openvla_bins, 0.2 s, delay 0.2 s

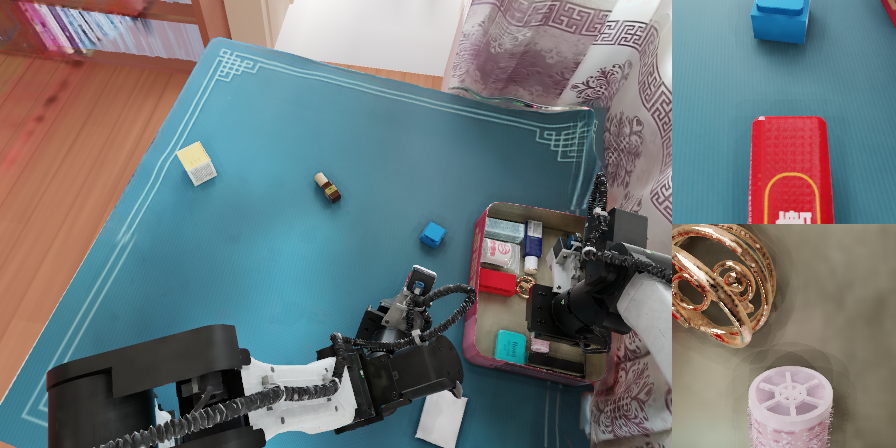R 308 155 668, 0 41 91, 98 20 -9, 24. L 108 125 682, 33 -40 85, 91 38 -18, 28. Camera 699, 0 -42 -91

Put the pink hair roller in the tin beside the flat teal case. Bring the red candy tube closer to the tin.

128 128 128 129 128 129 44 128 127 127 129 127 128 49
